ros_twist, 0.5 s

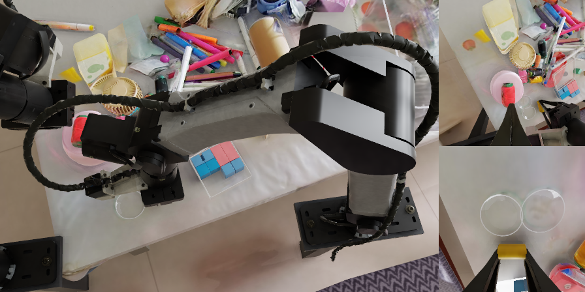R 99 30 19, -2 14 -99, 99 10 -1, 37. L 210 149 137, 30 -20 -93, -17 -97 15, 0. Camera -107 -52 700, 37 -5 -93, -14 -99 0

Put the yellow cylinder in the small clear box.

right_twist: {linear: {x: -0.017, y: -0.029, z: 0.043}, angular: {x: -0.06, y: 0.00, z: -0.30}}
right_gripper: {position: 0.034}
left_twist: {linear: {x: -0.003, y: -0.014, z: -0.002}, angular: {x: -0.11, y: -0.01, z: -0.05}}
left_gripper: {position: 0.000}
